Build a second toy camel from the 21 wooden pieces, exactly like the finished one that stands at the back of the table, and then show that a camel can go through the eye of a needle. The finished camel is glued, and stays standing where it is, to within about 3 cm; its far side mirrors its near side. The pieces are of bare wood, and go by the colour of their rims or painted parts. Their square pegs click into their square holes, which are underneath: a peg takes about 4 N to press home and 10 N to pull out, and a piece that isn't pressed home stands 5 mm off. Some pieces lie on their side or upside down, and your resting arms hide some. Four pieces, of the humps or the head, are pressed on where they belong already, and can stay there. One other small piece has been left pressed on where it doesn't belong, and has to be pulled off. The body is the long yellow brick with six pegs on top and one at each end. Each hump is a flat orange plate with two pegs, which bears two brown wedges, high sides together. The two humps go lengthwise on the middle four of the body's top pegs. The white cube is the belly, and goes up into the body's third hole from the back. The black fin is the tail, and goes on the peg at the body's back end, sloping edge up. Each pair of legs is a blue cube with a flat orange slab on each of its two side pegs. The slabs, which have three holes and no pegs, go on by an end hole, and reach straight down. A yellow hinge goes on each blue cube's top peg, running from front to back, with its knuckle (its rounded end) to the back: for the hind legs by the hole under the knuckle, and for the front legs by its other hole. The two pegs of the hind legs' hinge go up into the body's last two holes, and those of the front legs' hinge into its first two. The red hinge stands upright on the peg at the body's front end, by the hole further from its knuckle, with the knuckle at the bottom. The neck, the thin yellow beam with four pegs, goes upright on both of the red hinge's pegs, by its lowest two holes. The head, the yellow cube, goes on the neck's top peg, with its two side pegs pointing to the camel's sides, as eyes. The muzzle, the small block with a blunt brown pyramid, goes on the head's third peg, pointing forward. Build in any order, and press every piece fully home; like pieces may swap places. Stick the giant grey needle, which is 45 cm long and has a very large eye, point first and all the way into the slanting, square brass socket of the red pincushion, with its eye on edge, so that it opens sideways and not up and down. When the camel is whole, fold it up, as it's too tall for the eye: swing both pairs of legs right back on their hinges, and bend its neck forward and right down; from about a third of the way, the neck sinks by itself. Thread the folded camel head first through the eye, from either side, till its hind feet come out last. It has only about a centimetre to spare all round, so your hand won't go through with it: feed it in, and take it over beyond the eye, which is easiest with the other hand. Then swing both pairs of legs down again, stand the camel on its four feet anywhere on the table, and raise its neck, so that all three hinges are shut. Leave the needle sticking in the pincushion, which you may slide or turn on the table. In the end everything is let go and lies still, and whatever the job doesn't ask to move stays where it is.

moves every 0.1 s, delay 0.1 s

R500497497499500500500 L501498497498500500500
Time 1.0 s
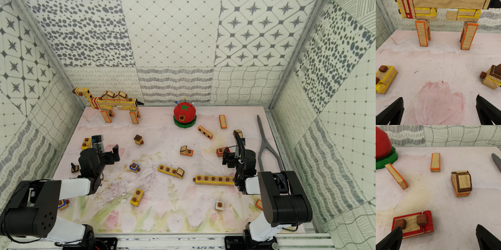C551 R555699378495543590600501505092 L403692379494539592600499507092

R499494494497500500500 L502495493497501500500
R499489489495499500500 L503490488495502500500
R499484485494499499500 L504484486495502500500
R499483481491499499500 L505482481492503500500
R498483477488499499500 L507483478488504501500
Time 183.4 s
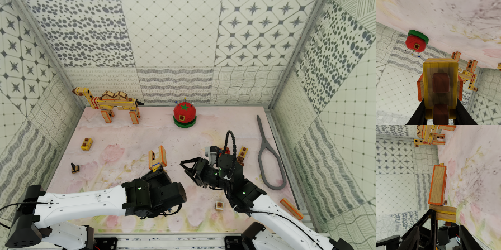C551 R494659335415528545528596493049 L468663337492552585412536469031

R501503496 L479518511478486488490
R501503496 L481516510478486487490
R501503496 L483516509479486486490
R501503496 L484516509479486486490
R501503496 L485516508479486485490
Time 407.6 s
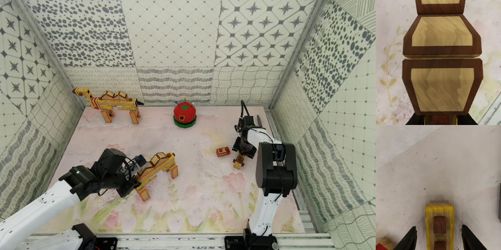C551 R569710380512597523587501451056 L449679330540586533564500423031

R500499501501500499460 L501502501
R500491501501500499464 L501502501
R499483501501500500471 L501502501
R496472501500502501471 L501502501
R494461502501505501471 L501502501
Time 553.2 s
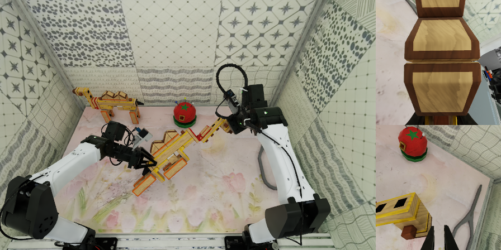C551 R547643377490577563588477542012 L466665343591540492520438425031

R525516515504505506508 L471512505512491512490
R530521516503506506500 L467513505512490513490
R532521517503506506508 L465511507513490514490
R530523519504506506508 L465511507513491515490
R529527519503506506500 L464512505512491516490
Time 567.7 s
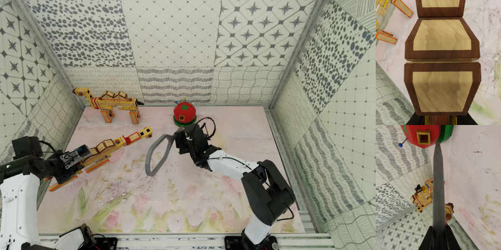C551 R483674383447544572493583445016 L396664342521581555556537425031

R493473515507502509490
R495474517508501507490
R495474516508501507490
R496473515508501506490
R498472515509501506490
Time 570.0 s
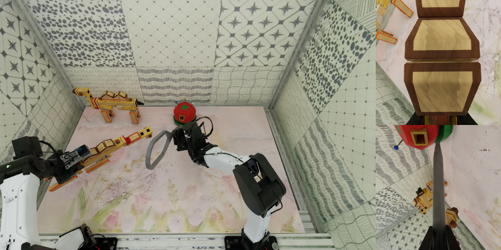C551 R482676388446542573489582444016 L396664342521581555556537425031

R498475507508501504490
R499479505506500503490
R500486503504500502490
R501490502503500501490
R501491501
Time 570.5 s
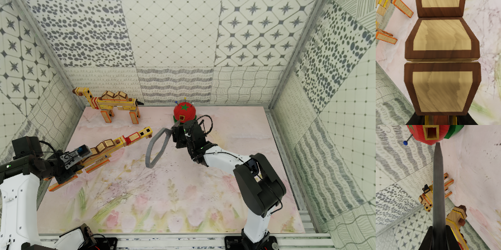C551 R481672390445537574486584448016 L396664342521581555556537425031

R501491501
R501492501
R501492501
R501492500
R501492500
R501494503
R502496505502501500490
R502498507
R502501508501501499490
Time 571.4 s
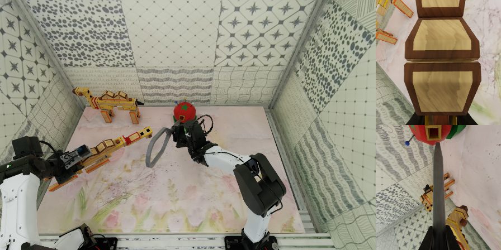C551 R482671391445536575485585449016 L396664342521581555556537425031

R502503509501501498490
R502503509
R502501506
R502500503
hold
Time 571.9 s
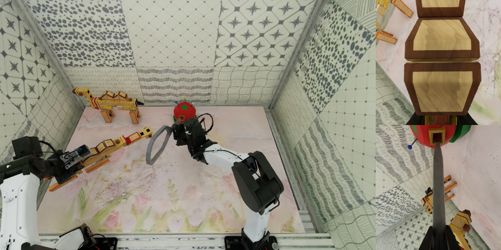C551 R482672393446536576485585449016 L396664342521581555556537425031

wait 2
R501504504502500498490
R502507507502500497490
R503508510
R503508512
R503506513
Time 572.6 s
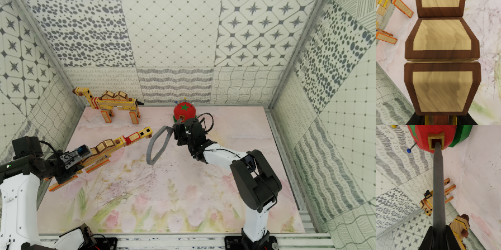C551 R484675396447538576487585449016 L396664342521581555556537425031

R502505515
R502507517
R503509519
R504511520
R504511521
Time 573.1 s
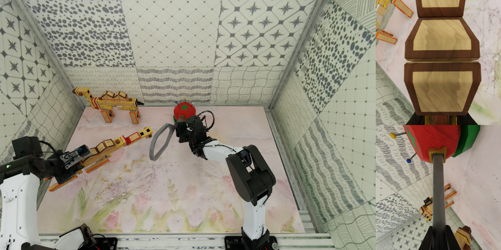C551 R485678403447537576487586450016 L396664342521581555556537425031

R504512521
R504512521
R505512521
R505513522
R506509514501497500490
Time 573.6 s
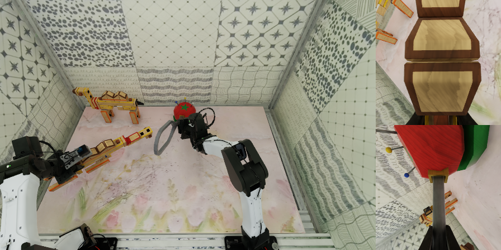C551 R487684412447537576487585450016 L396664342521581555556537425031

R506504506501494500490
R507501499501492499490
R507500498501491499490
R508501498501490499490
R510501498501490499490
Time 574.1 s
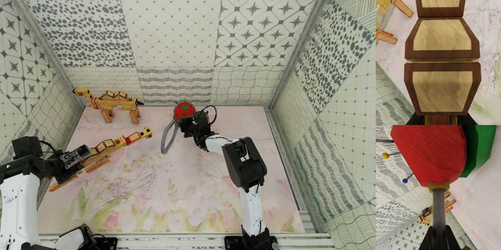C551 R489685413441536572490586449016 L396664342521581555556537425031

R511501497501489499490
R510501497501489498490
R510501497500489498490
R510501498500489498490
R507504501500494498490
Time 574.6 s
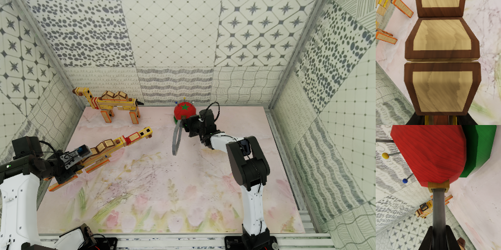C551 R493685413434537565496585448016 L396664342521581555556537425031

R505507503500499498490
R503508505500503498490
R505510506500504497490
R507512507499504497490
R509514508499505497490
R509514508499505497490
R509514508499505497490
R509514508499505497490
R509514507499505497490
R509513507499505497490
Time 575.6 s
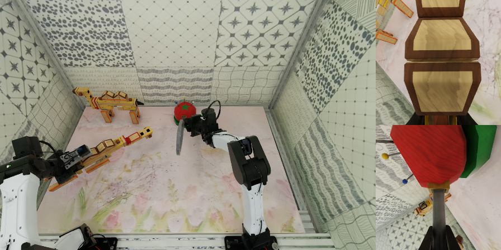C551 R493685413433537564497585448016 L396664342521581555556537425031

R509513507499505497490
R509513507499505497490
R509513507499505497490
R509513507499505497490
R506512503498503497490 L502501502502502498490
R502510500498501498490 L503501503504504498490
R503513499497502498514 L504503505508506497490
R503515499497502497507 L505501507512509496490
R510513498497501498506 L505498508516511497490
R516512495496501498500 L506492510520513498490
R525507489497501497500 L508488511524516499490
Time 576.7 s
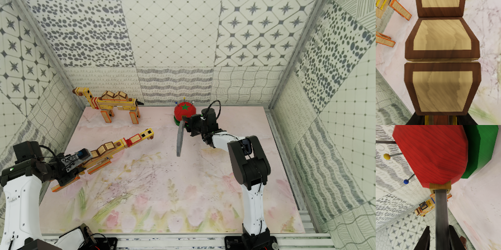C551 R494685413432536564497586448023 L395669342526576559553540425031

R532502483497502497500 L510486511527517499490
R533492472498502496506 L510486511527517499490
R526481463499501496506 L511486510526517500490
R516484464499499496500 L510485509523515500490
R515489462497499495508 L510485508522514500490
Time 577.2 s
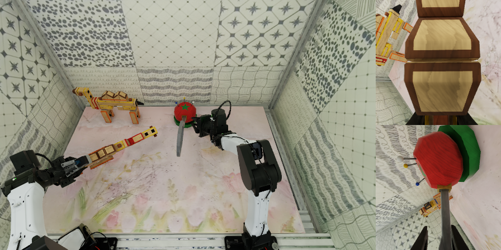C551 R505676408436534569496588452028 L396670346535561571542557430031

R518497460494500493508 L510485506521513500490
R521501455492501492500 L510486505521513500490
R522498454492502492508 L510487504521513500490
R523497454492502492508 L510488504520513501490
R523501455491503492500 L510488504520513501490
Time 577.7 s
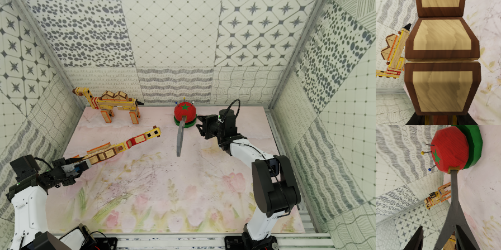C551 R511664395438534571499590455043 L396670348541549577533571438031

R524505455490503491508 L510488504520513501490
R524508454490503490508 L509489503519512501490
R524510454489503490500 L509490503518511500490
R524510453489504490500 L508491502516511500490
R523510453488504490500 L508492502515510500490
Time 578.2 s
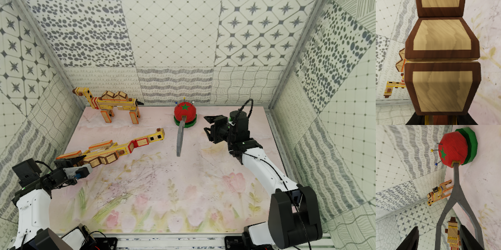C551 R519653382443536574503590457051 L398669350547536581523583449031

R521514456488503491500 L508493502513510500490
R521515457488503491500 L509494501513509501490
R521517460487503491500 L510494500511509501490
R518519465487503492500 L511494499510508500490
R515518469488502492500 L512493499507506499490
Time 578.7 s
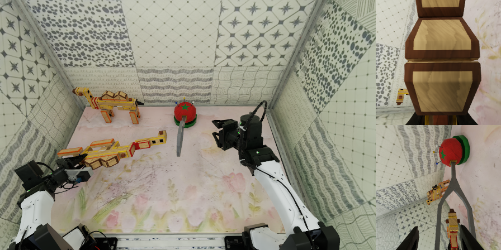C551 R525646369448541575507589456051 L398669352550528582516590460031

R513516473489502493500 L513494499505504499490
R512512476491502494500 L514494499502503498490
R511510478492501495500 L512494499
R508512483493501496500 L508496499
R507513485493501496500 L505499499499499498490
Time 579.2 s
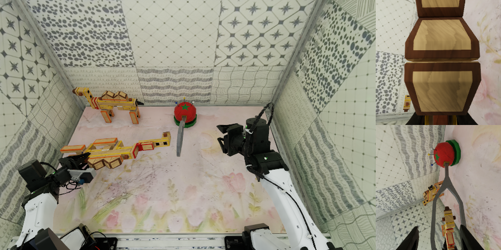C551 R529644363451545575509588453051 L402667352553524581513593465031

R506513485492500496500 L503500499498498498490
R506512484493501496500 L503500500498498498490
R507509484494501496500 L502500500498498498490
R506510483494501496500 L502501500498498498490
R506512486494501496500 L501501500498498498490
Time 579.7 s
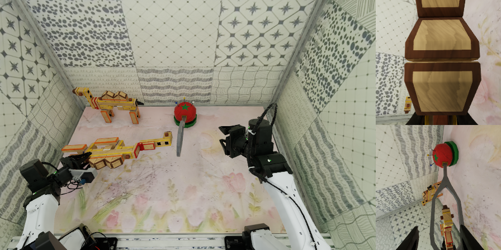C551 R530643360452546574510587452051 L403667352553523581513593465031

R505513489493501497500 L501501500498498499490
R504515491493500497500
R504515492493500497500
R503515492494500497500
R502516492494500497500
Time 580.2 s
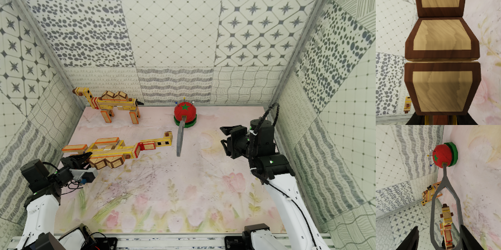C551 R530642360453547575511587452051 L403667352553524582513593465031

R502516493494500498500
R502516493494500498500
R502516493494500498500 L500502499
R502516493494500498500
R502516493494500498500
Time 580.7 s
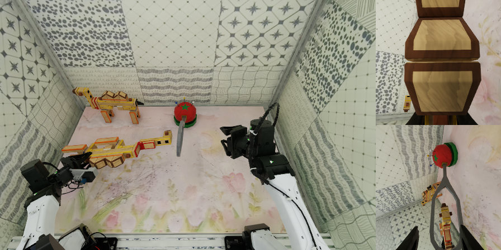C551 R530642360453547575511587452051 L403667352552524582514592464031

R502516493494500498500
R502515493494500498500
R502513494495500498500
R501511495496500499500
R501508497
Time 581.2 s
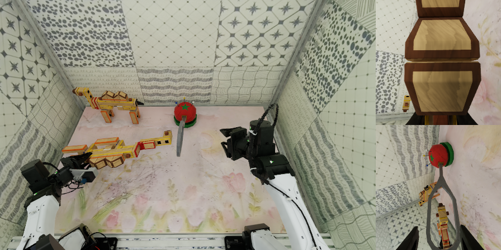C551 R531644358453550573512585449051 L403667352552524582514592463031

R501507497
R501507498
R501506498
R501506498
R501506498
R501506498
R501506498
R500506498
R500505498
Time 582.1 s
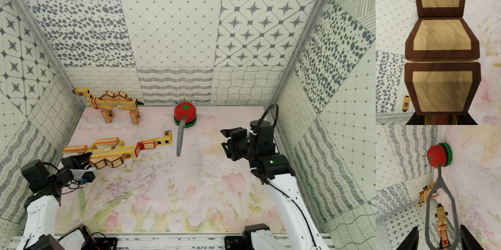C551 R531645358453551572512585448051 L403667352552525582515592463031

R500504499
R500502499
R500502499
R500502499 L504495503504501502490
R500502500 L508490507507503503490
R500502500 L516488508507502504490
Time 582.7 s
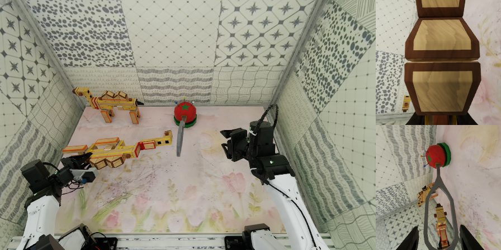C551 R531645358453551572512584448051 L405667352553524581513592464031

L522485508507500503490
L526484507506497503490
R500502500 L526483507506495502490
L526481510504493501490
L526479512503492500490
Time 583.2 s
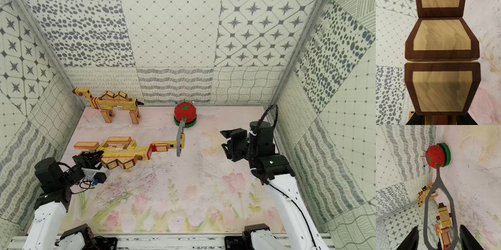C551 R531646358453552572512584447051 L419663352558522579508594468031

L525479521502491499490
L522478529502489499490
L511475530504488499490
L512470534506488500490
L516467536508489500490
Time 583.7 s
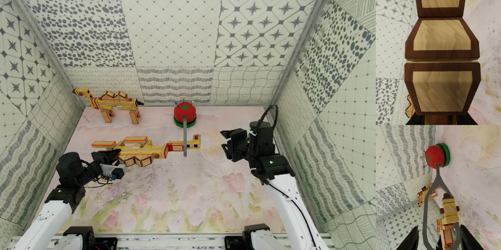C551 R531646358453552572512584447051 L433666355558529576509590458031

L514464533510491499490
L516461532511491498490
L515460531512491497490
L514459531512492497490
L514456528513493496490
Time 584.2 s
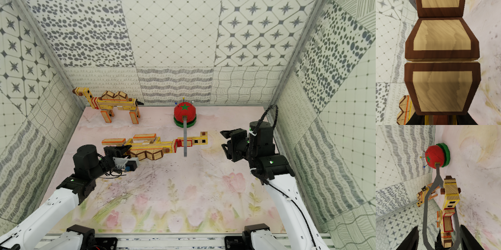C551 R531646358453552572512584447051 L443667361556536574508587451031

L512455526514493496490
L512455524514493495490
L510454524514493495490
L505455522515493495490
L503454521515493495490
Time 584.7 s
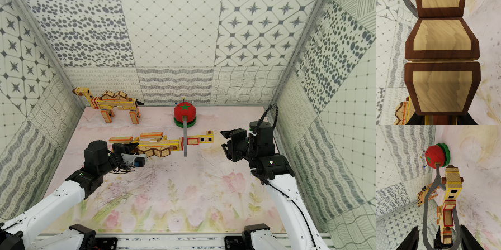C551 R531646358453552572512584447051 L448667363555539574508586449031

L504453520515494494490
L507453519515494494490
L508453519514495494490
L508454518514495494490
L505454519514494494490
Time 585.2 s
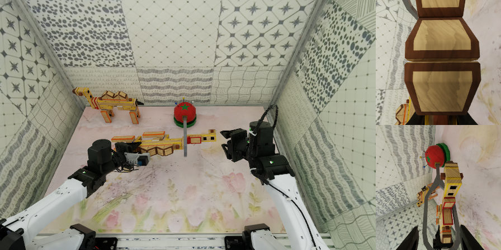C551 R531646358453552572512584447051 L451666364555539574508586449031

L502456518514494494490
L499457518514494494490
L499458518514494494490
L499457517514494494490
L499457518514494494490
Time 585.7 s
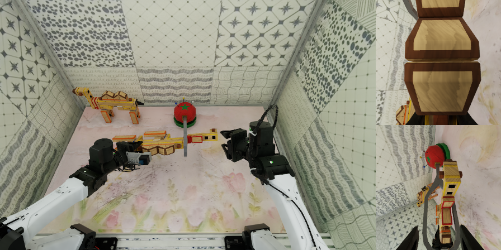C551 R531646358453552572512584447051 L452666364555539574508585449031

L499457517514495495490
L499457517515495495490
L500457517515495495490
L500456517515495495490
L500456517515495494490
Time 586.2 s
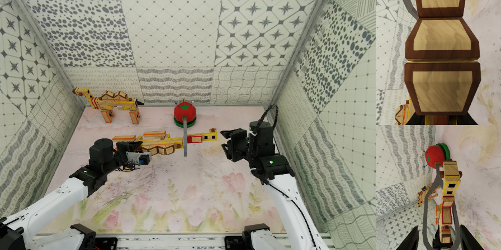C551 R531646358453552572512584447051 L451666364554540574508585448031

L500456517515495494490
L500456517515495494490
L500456517515495494490
L500456517515495494490
L500458516514496495490
L500465513513497495490
L501473510511498496490
L501481507509499497490
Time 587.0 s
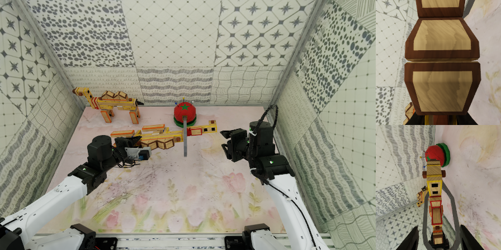C551 R531646358453552572512584447051 L451660367553534578512588454031

L501483506508499497490
L501483506508499497490
L501483506508499497490
L501483506508499497490
L501483506508499497490
L501482505508499497490
L502483505508500497490
L502485504507500497490
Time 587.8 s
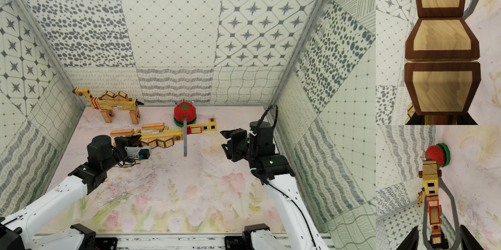C551 R531646358453552572512584447051 L451659368552532579513589456031

L501488503506500498490
L501488503505500498490
L501488503505500498490
L501490500505499498490
L501492497505497497490
L502495494504496497490
L501498491503496497490
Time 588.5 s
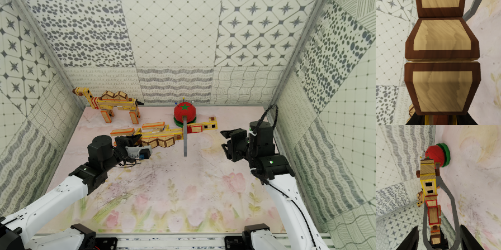C551 R531646358453552572512584447051 L452658367551532580513589456031

L499501490503495498490
L497502489502495498490
L498500492502496498490
L498498496503497498490
L499497498502497498490
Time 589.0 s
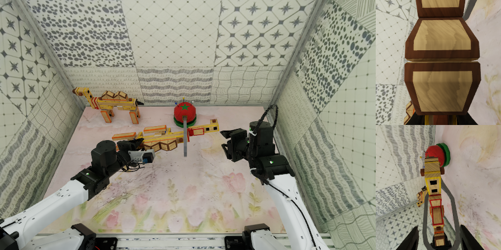C551 R531646358453552572512584447051 L454660364549532581514588456031

L499497498502498498490
L501497498502499498490
L501497499
L502497499501499499490
L502497500
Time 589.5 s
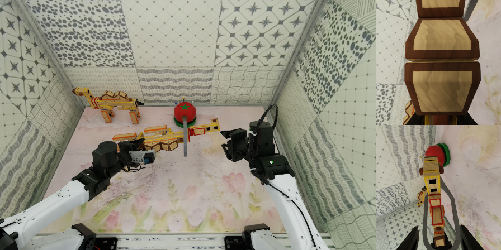C551 R531646358453552572512584447051 L455660364549532581515588455031

L503498500
L503498501
L503497502500499499490
L503496502
L503495503
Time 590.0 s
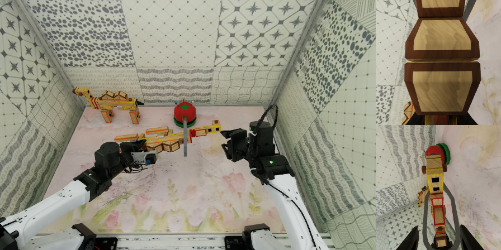C551 R531646358453552572512584447051 L456662363549534580515588454031

L504493503501498499490
L504493503
L504492503501499499490
L503493503
L502494503500499499490
